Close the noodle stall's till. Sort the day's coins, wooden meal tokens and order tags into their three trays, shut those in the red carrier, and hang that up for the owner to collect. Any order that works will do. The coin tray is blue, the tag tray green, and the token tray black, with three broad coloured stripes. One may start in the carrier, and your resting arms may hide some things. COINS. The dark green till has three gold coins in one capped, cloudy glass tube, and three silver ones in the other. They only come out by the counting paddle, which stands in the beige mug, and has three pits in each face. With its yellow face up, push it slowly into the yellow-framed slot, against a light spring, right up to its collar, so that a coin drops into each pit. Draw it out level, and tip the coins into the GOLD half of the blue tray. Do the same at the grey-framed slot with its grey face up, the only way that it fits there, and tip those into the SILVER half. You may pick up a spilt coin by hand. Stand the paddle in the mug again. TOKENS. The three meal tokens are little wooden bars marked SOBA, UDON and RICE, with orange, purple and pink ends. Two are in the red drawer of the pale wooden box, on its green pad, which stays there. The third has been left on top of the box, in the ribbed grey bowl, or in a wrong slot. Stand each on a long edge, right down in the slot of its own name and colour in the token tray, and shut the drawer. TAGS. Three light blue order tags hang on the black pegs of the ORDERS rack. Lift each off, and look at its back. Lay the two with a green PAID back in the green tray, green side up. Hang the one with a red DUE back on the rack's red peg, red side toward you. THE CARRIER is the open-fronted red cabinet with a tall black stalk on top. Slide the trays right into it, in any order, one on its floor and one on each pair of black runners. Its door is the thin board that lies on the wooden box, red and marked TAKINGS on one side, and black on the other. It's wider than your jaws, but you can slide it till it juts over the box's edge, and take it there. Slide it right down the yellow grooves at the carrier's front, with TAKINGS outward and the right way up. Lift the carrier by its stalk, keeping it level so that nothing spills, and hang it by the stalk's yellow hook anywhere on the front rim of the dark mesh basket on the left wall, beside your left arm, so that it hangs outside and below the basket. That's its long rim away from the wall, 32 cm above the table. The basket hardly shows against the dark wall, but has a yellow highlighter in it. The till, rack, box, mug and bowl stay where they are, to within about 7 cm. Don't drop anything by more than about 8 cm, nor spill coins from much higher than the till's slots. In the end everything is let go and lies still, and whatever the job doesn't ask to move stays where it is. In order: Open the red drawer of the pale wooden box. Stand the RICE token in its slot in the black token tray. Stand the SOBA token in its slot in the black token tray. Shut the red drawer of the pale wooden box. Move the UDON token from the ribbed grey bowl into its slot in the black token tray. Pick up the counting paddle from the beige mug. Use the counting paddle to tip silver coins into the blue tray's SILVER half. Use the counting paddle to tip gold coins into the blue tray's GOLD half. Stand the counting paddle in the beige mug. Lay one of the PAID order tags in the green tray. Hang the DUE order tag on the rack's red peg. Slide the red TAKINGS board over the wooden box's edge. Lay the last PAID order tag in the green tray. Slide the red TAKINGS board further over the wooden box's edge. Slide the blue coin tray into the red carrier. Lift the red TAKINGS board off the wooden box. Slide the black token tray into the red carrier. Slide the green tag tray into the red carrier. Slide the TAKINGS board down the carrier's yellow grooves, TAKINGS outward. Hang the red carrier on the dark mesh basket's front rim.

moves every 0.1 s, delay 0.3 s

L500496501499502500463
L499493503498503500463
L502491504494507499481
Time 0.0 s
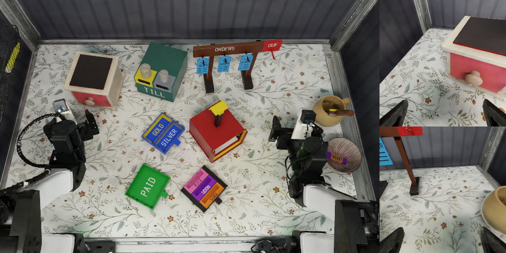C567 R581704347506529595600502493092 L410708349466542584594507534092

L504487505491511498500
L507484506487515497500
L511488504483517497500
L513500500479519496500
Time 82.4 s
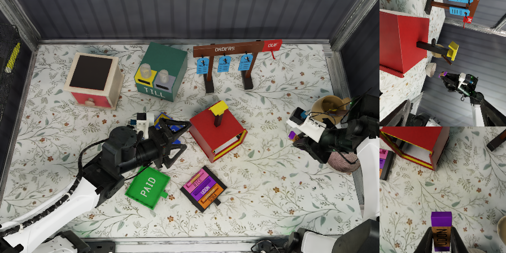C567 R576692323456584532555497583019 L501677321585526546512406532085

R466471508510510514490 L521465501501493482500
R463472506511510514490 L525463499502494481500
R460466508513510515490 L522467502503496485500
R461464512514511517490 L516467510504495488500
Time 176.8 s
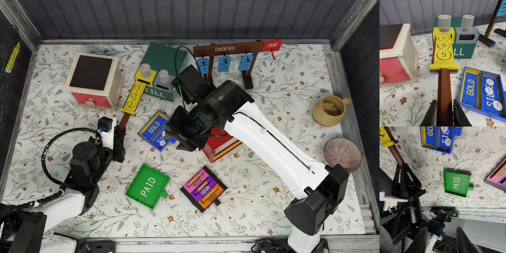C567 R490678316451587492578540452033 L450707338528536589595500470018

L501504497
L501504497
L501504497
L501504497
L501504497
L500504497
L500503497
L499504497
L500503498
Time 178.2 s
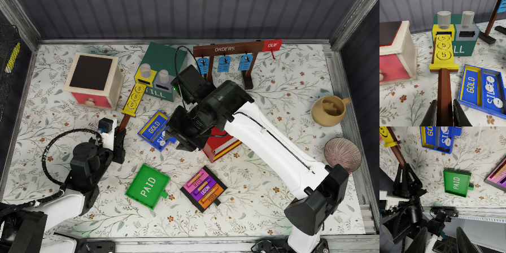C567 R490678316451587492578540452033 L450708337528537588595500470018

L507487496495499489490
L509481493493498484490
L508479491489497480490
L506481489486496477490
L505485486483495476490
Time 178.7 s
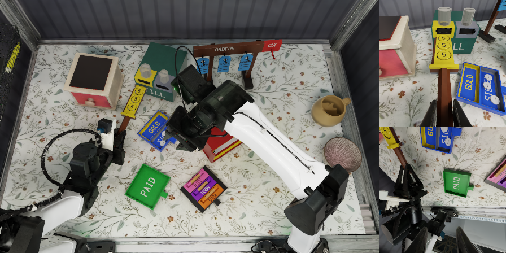C567 R490678316451587492578540452033 L450708336529540587596496471018

L505490483481495475490
L506492482480495475490
L505490482480495475490
L506488484480496475490
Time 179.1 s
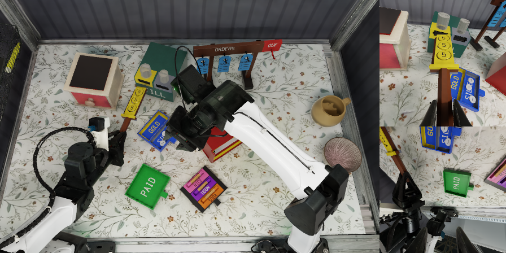C567 R490678316451587492578540452033 L452702332534543584593474475018

L507486485481496474490
L512489487480498475490
L516493488479500475490
L526489494481504475490
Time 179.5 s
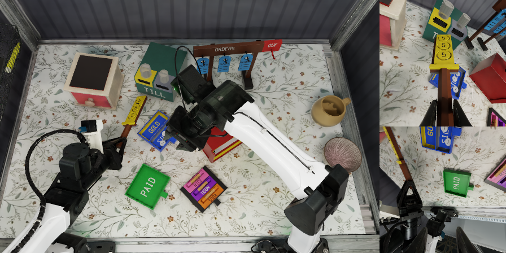C567 R490678316451587492578540452033 L453701326540549578587454485018

L534485498483508474490
L538484502486510475490
L537483504488511476490
L529481504494508482490
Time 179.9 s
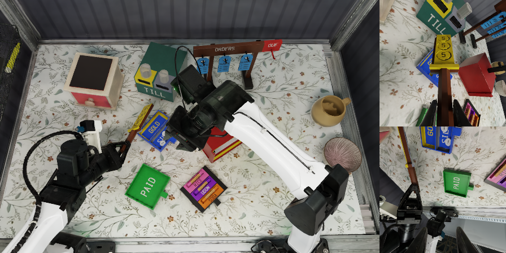C567 R490678316451587492578540452033 L457700323552554567573432498018

L519485504498505487490
L512489503502503491490
L507495503502502494490
L505501501501501496490
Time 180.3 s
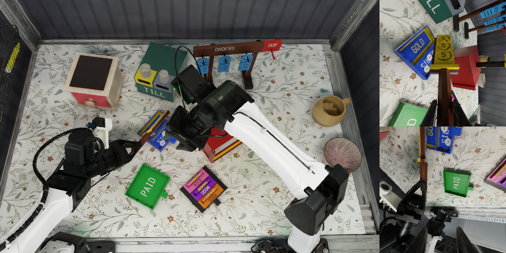C567 R490678316451587492578540452033 L465702322566553554559420506018

L504504500500501497490
L503503500500501497490
L502502501
L501502502502500498490
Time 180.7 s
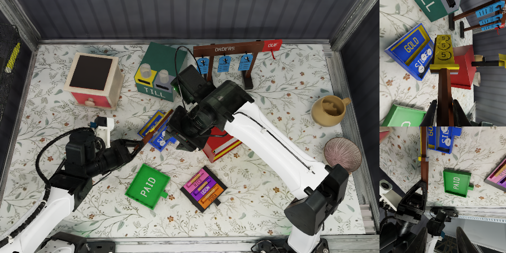C567 R490678316451587492578540452033 L467702323568550553556417505018

L500503502
L500501502
L500498503
L500496503
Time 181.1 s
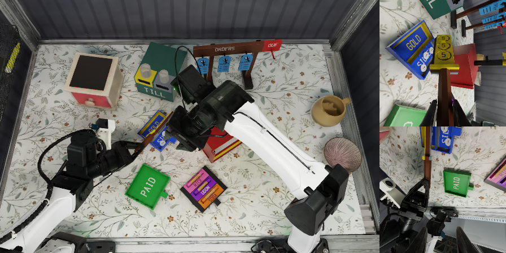C567 R490678316451587492578540452033 L467704322569550553556417505018

L501496503
L500497502
L500497502
L500498502
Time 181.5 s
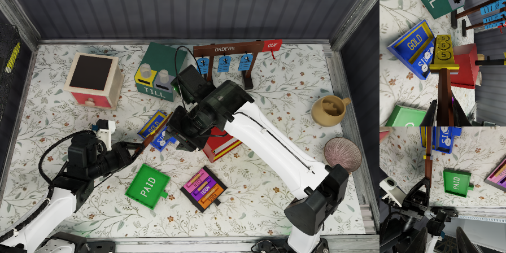C567 R490678316451587492578540452033 L467705322569549553556417505018

L501498501
hold
hold
hold
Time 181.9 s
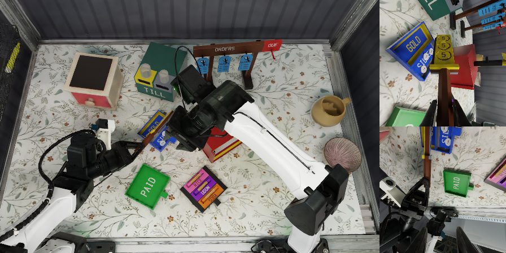C567 R490678316451587492578540452033 L467704323569548554555417504018

hold
hold
R501499507503501498505 L497500502499498498490
R501498514505501496505 L494500503498496497490
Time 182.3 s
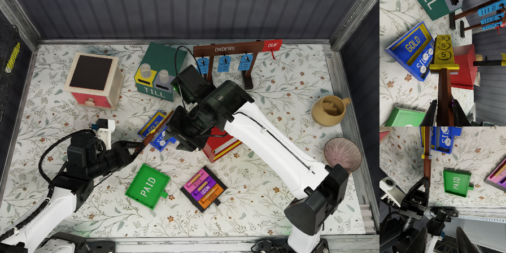C567 R490678316451587492578540452033 L467704323569548554555416504018

R502492520509500493500 L495500503496494492490
R503487524512499491500 L497501502493494488490
R505490521515497487500 L499501501491493484490
R507493516517495484500 L500500502490492481490
R508499511518495481500 L501497502490492479490
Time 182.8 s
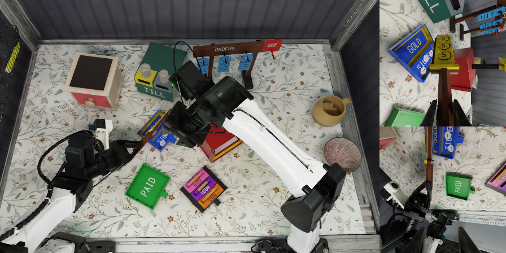C567 R490675320453588498579540453037 L466704323569546555551414508018

R510503511519495480500 L501496503490491478490
R509504515521496481500 L500493504490491478490
R508502519522497482500 L500492504491491477490
R508499519523497483500 L500492505491490477490
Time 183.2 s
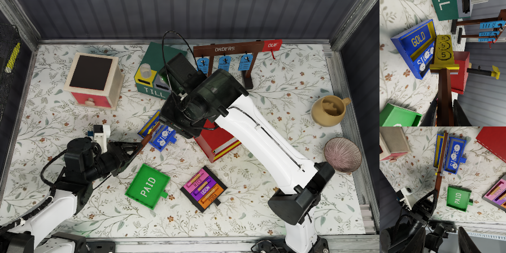C567 R490671324463592512585538463037 L465706323572541556534409522018

R509496518524497483500 L500493506491489477490
R508498518523498484500 L502491505491490477490
R508500519522498485500 L503491503491491477490
R509503521516500490500 L502491503491491479490
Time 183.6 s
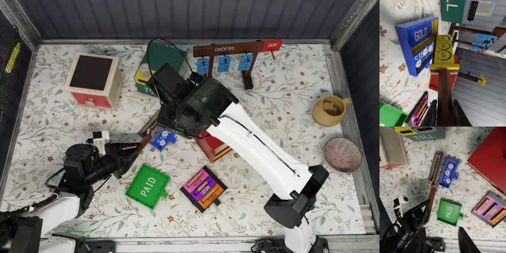C567 R491671327478593528592530473037 L465707323574532559512407535018

R509504523511501495500 L502491503492492480490
R506502519508501499500 L501491504495493484490
R504501515506500500500 L500492504496494488490
R503496511505500501500 L500492503499495493490
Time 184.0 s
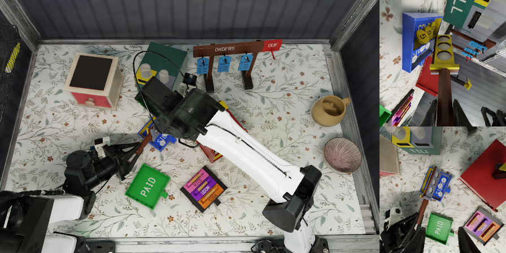C567 R493676330491591540596518479037 L465707323575523562489412546018

R502490508505500502500 L500493503500497496490
R503488507505500502500 L500497501
R504489506504500501500 L501499499500500499490
R504489505504500501500
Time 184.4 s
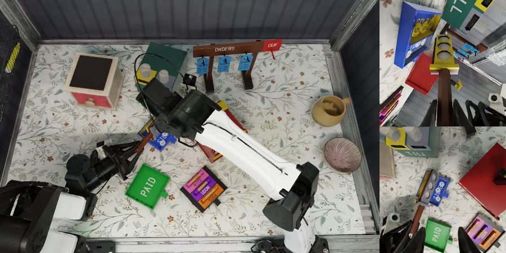C567 R493680332493591541596517479037 L466705324574518564478416549018

R505489505504500501500
R504489505504500501500 L500490503501499500490
R503492504503500500500 L500478507502498500490
R501497502 L505468507506497504490
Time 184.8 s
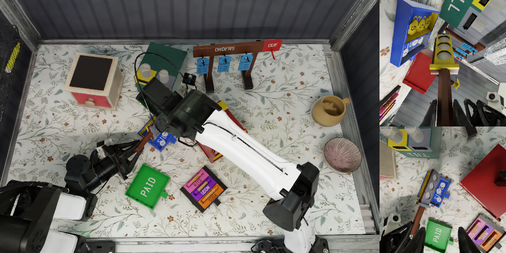C567 R493679333492590542596518480037 L466704324575516565476416549018

L511463508510495508490
L517475508512493513490
L519489509512491517490
L519499513513488519490
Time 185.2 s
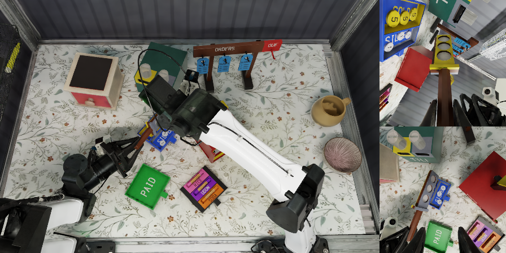C567 R494677334492589545596519480037 L467696324575511566476413543018

L518497517516486520490
L517490519520485520490
L516485519522485520490
L507484517518487515490
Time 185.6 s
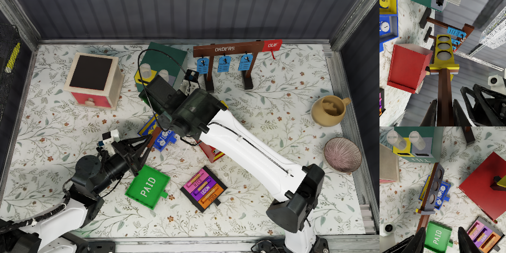C567 R494677334492589545596519480037 L476690323572511568486406530017

L506481516518488513490
L506481515517489512490
R500502500 L511481513517490512490
R500503500 L507483511514492509490
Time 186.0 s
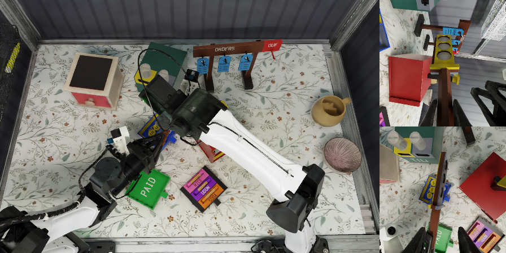C567 R494676334492589545596519480037 L483690325566512574500401516018

R500503500 L505484510513493508490
R500503500 L504486509511494507490
R500503500 L508487507511495507490
R500503500 L509487506510495507490
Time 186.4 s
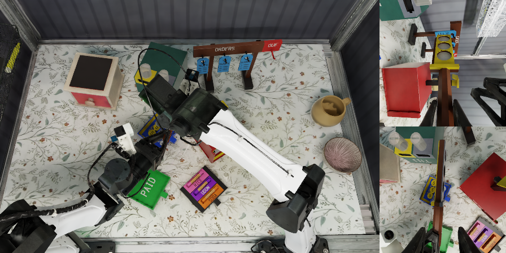C567 R494676334491589545596519480037 L487688327560509580511401503018

R500503499 L507487506509495506490
L506489506509496506490
L505491506508496505490
L504493505506497504490
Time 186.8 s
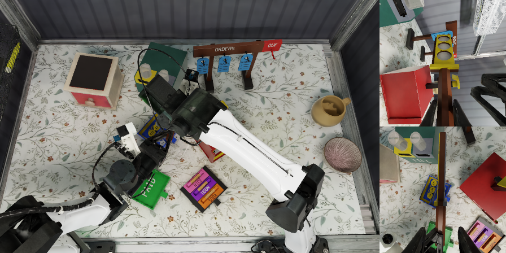C567 R494676334492589545596519480037 L489687327557507582517401497018

L503491504505497503490
L502489505505498502490
L502489505505498501490
L502490505504498501490
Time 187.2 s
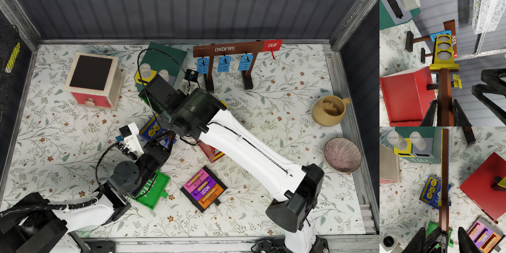C567 R494677334492589545596519480037 L490687327556507583521402494018

L502490505504498501490
L501493504503498501490
L501497502
hold
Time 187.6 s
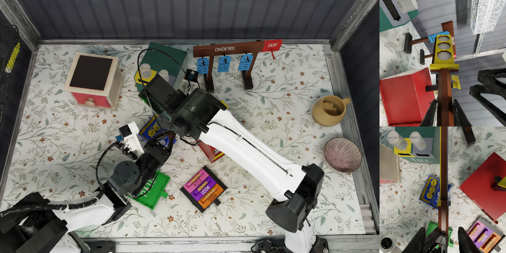C567 R494677334492589545596519480037 L490686328555506583522403492018

hold
hold
hold
hold
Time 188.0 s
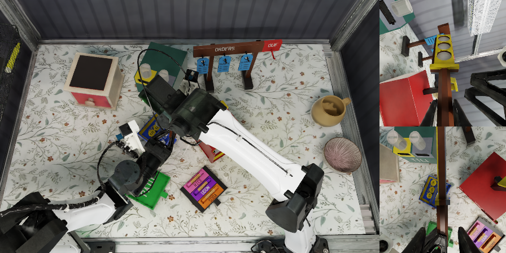C567 R494677334492589545596519480037 L491684329554504584522403490018

hold
R496504498
R493510496500498500500
R491520498
R488525500
R488514502502498503500
R489510503502499503500
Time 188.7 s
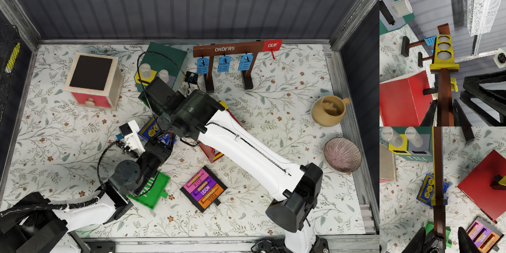C567 R494680333494590543597516480038 L491684329554503584523403490018

R490510502502498502500 L499495500
R490514501501498501500 L499495500
R491515500 L499495500
R493514498499498499500 L499493500
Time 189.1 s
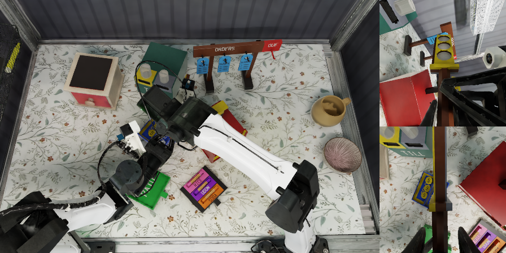C567 R493687334494590543597516481038 L491686328554506584524403491018

R495514499 L499493500502500498490
R498514501 L499493500
R500515502498499499500 L499494500
R501515503 L499494500
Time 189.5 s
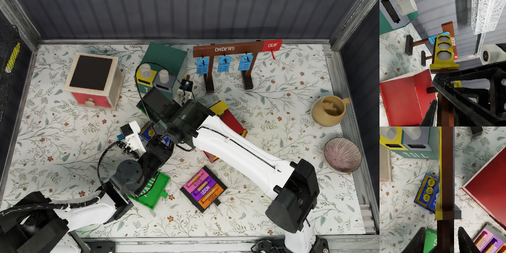C567 R491689335493589545596518481038 L491686328554506584525403492018

R501515502 L499495500
R500514501498498498500 L500495500
R500514500498498498500 L500496500
R501514499497498498500 L500497500
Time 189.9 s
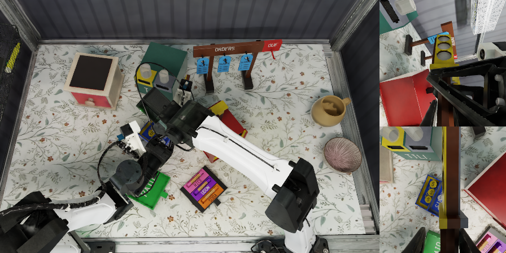C567 R491690336491588546596520481038 L491686328554506584524403491018

R502513497497498497500 L499497500
R502512496496498497500 L500498500
R502512496496498496500 L500498499
R502512495496498496500 L500498499
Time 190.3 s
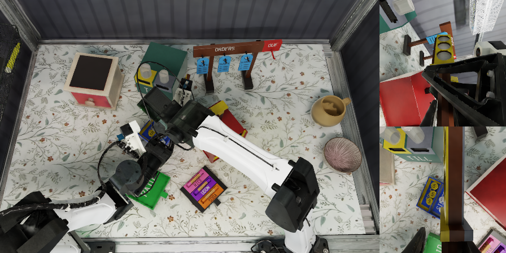C567 R490691337490587548596521481038 L491685328554505584524403490018

R502511496496498497500 L499498500
R502511496497498497500 L499498500
R502510496497499497500 L499498500
R502509496498499497500 L500497500
R503507497498500497500 L499496500
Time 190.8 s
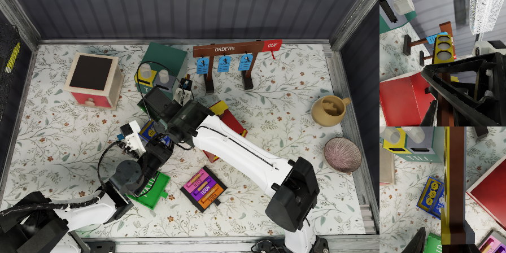C567 R490691338490588547596521481038 L491685328554505584524403491018

R503505497 L499495500
R503504497 L499494500
R503503497 L500494501
R503502497 L499494501
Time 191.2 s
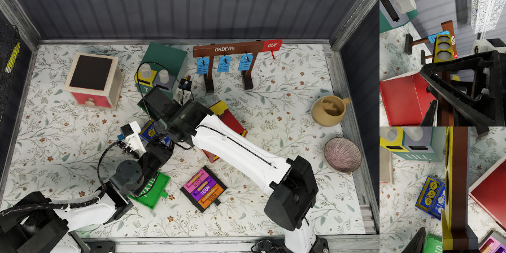C567 R490693338491588546596520481038 L491686328555507583525403491018

R503502498 L499494501
R502502498 L499494501
R502502498 L499494501
R502502498 L499494502
R502502498 L499494501
R502502498 L499495502
R502502498 L499495502
R502502498 L499495501
R502502498 L499495501
R503498499 L499495501
R504494500 L499495501
R506488502499501499500 L499495501
R507485503 L499498501
R508485504499502500500 L500502501
R508484504 L500506502
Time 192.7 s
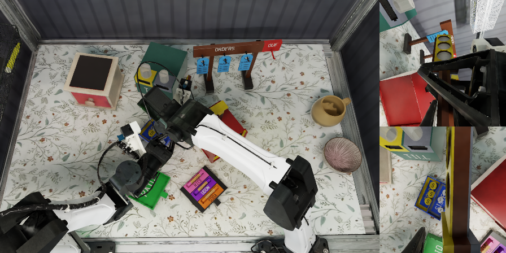C567 R490692338491588546596520481038 L492686328555506583524403491018

R508487505 L500509502497500502490
R508489505 L500511502496500503490
R508489505 L500512501496500503490
R507489505 L500512501496500503490
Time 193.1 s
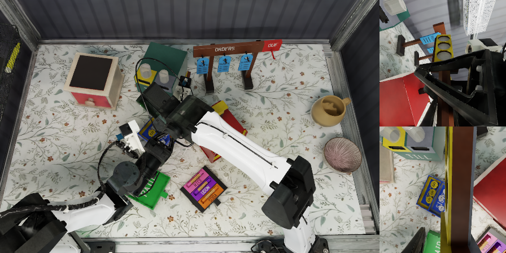C567 R490690337491589544596519481038 L491682328555500583520403487018

R507489505 L500512501496500503490
R507489505502502500500 L500512501496500503490
R506489505502502500500 L499511501497499503490
R503489505503502501500 L498511501497499503490
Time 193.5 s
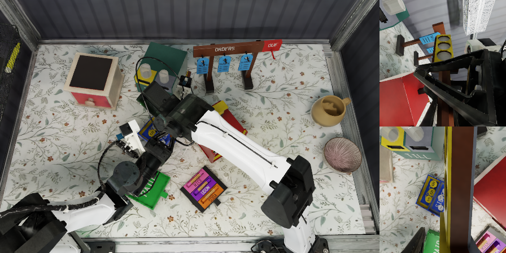C567 R491690337491590543596519481038 L492682328556500583520403487018

R499490504503501502500 L498511501497499503490
R496491504504501503500 L499511500497500503490
R496492504503501503500 L499510500497500502490
R495492503503500503500 L499510500497500502490
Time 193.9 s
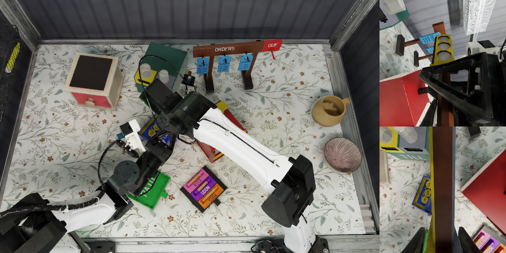C567 R493689338494590542597516480038 L492682328555501583520403487018

R495492503503500503500 L500509499498500502490
R495493502502500503500 L501508498498501502490
R495493502502500503500 L502508498
R495494502502500503500 L502508498
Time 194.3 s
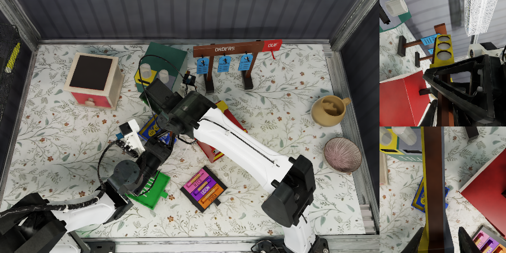C567 R494689338495590543597515479038 L491683329554501584521403488018

R496495502502500503500 L503507497
R497495502502500503500 L503507497
R497496502502500503500 L503506497
R497496502502500503500 L503506497
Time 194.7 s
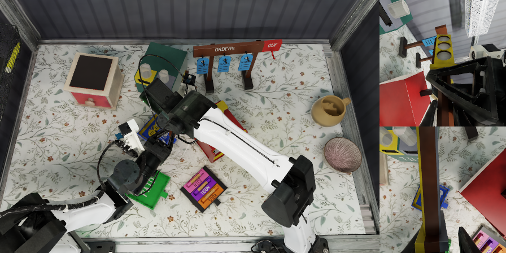C567 R494688338495590543597515479038 L491683329554502584521403489018

R497496502 L503505497
R499497501 L502504497
R500498500 L502503497
R500499499 L502502497
L502501498
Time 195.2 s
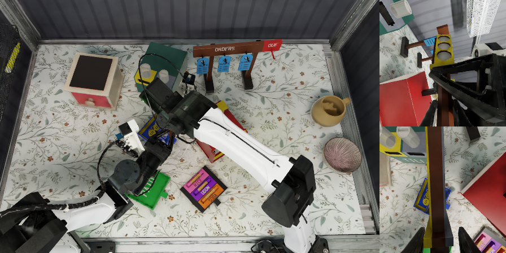C567 R493688339493589545596517480038 L491684329553503584522403490018

L502500499
hold
hold
hold
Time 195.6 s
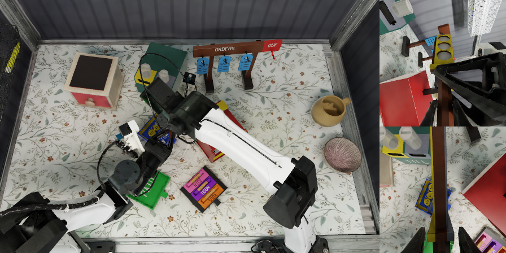C567 R493687339492589545596518480038 L491684329554504584522403490018

hold
R500501499499500500462
R500501499499500500462
R500501499499500500484
R499501499499500500483
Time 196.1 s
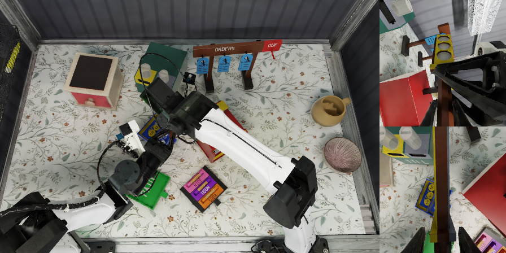C567 R493687339492589545596518480038 L491684329554504584522403490018

R499501499499500500483
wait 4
L500500500500500500519
L500500500500500500519
L500500500500500500514
R500500502
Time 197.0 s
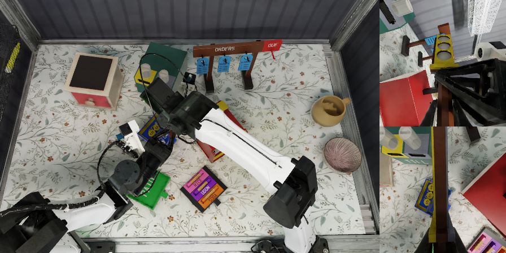C567 R493687339493589545596518480018 L491684329554504584522403490019

R500500503
R500501503
R500502503 L493502492500499501500
R500503502 L488504484499499502500
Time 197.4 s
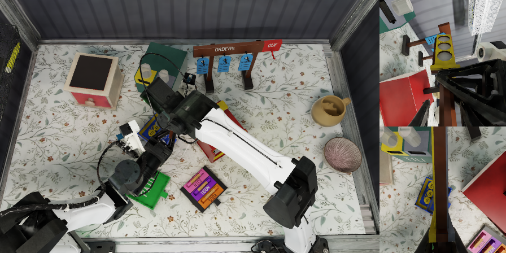C567 R493687338492590544596519480018 L491685329554504584522403490035

R500503502 L476505476500499501500
R500502502 L469503472
R500502502 L471505476501499500500
R501501502 L473514490500501503500
